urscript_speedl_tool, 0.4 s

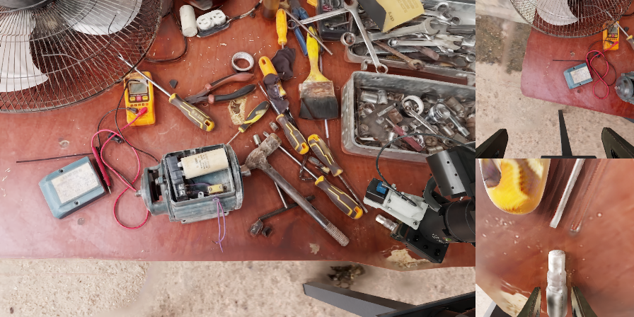R 358 555 49, -3 100 1, 55 0 84, 30. L -299 267 27, -9 90 44, 98 0 19, 92. Camera 573, 10 95 30, 99 -10 0

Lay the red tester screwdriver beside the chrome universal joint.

speedl(in_tool([0.000, -0.001, -0.022, -0.06, 0.07, 0.00]), a=5) # right
rq_move(171) # right
speedl(in_tool([0.000, 0.000, 0.000, 0.00, 0.00, 0.00]), a=5) # left
rq_move(0) # left
